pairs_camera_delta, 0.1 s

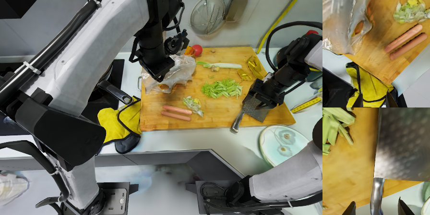R 358 -14 523, -9 51 86, 82 52 -22, 47. L -13 -101 428, 9 36 93, 61 71 -34, 25. Camera 546, 0 -48 -87

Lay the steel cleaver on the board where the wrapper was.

R: position x=-6 y=+4 z=-9 rotation rx=-0.2 ry=+3.6 rz=+1.5 grip=+1 | L: position x=-14 y=-10 z=-20 rotation rx=+2.9 ry=-1.4 rz=-3.7 grip=-1
